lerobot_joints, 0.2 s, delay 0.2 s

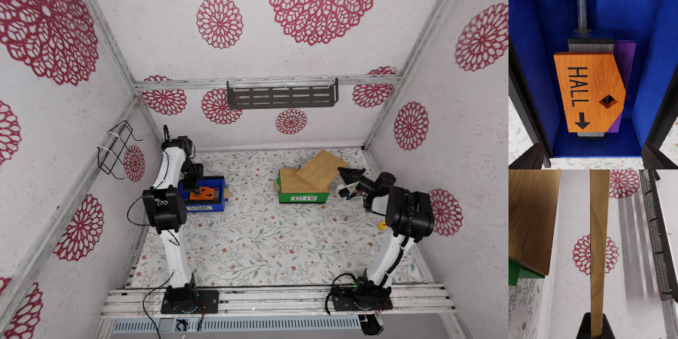R joints -21 119 53 64 -65 -89, 473 -319 152, 71 70 0, 1 -1 100, 6. L joints 5 130 125 -86 9 -86, 432 311 126, 0 -16 -99, 100 -1 1, 81. Camera -115 52 888, 64 1 -77, -2 -100 -3
{"right_j1.pos": -20.8, "right_j2.pos": 119.0, "right_j3.pos": 53.3, "right_j4.pos": 64.2, "right_j5.pos": -64.7, "right_j6.pos": -89.4, "right_grip.pos": 6, "left_j1.pos": 4.9, "left_j2.pos": 129.8, "left_j3.pos": 125.5, "left_j4.pos": -86.3, "left_j5.pos": 8.9, "left_j6.pos": -85.7, "left_grip.pos": 87}

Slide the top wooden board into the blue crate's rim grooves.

{"right_j1.pos": -13.2, "right_j2.pos": 102.3, "right_j3.pos": 46.8, "right_j4.pos": 55.0, "right_j5.pos": -51.6, "right_j6.pos": -88.6, "right_grip.pos": 0, "left_j1.pos": 4.9, "left_j2.pos": 129.8, "left_j3.pos": 125.5, "left_j4.pos": -86.3, "left_j5.pos": 8.9, "left_j6.pos": -85.7, "left_grip.pos": 87}
